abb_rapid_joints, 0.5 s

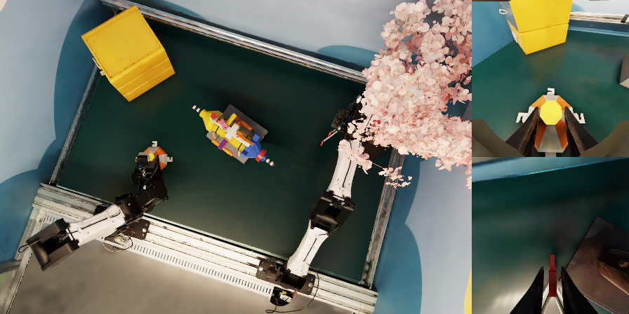R joints -4 144 129 -50 3 5, 592 -354 45, 42 -7 -90, -16 -99 0, 25. L joints -40 60 6 10 -49 -37, 245 267 54, 85 27 -45, 31 -95 1, 41. Camera 173 -67 1404, 12 4 -99, 30 -95 0
T_ROB_R: MoveAbsJ [-3.8,144.2,129.3,-49.7,2.5,5.1], vmax, fine, tool0;
T_ROB_R: g_MoveTo 25.0;
T_ROB_L: MoveAbsJ [-40.5,59.5,6.3,9.8,-48.7,-37.1], vmax, fine, tool0;
T_ROB_L: g_MoveTo 40.5;

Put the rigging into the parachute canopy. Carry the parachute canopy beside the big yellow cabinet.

T_ROB_R: MoveAbsJ [-3.9,144.3,129.5,-50.0,2.4,5.1], vmax, fine, tool0;
T_ROB_R: g_MoveTo 0.0;
T_ROB_L: MoveAbsJ [-40.5,59.4,6.3,9.9,-48.7,-37.1], vmax, fine, tool0;
T_ROB_L: g_MoveTo 0.0;
